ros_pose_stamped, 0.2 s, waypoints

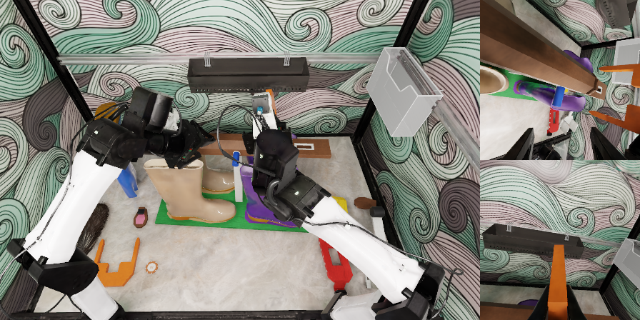R 361 -118 466, 100 -9 3, -10 -97 20, 14. L 331 40 393, 49 -58 -65, 19 -66 73, 57. Camera -127 -56 888, 64 1 -77, 0 -100 -1
right_pose: {position: {x: 0.3608, y: -0.1179, z: 0.4658}, orientation: {x: 0.694, y: 0.039, z: 0.711, w: 0.106}}
right_gripper: {position: 0.0140}
left_pose: {position: {x: 0.3308, y: 0.0400, z: 0.3926}, orientation: {x: 0.889, y: 0.187, z: 0.199, w: 0.366}}
left_gripper: {position: 0.0569}

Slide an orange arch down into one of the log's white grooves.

right_pose: {position: {x: 0.3761, y: -0.1168, z: 0.4453}, orientation: {x: 0.711, y: -0.001, z: 0.702, w: 0.041}}
right_gripper: {position: 0.0000}
left_pose: {position: {x: 0.3308, y: 0.0400, z: 0.3927}, orientation: {x: 0.890, y: 0.188, z: 0.198, w: 0.366}}
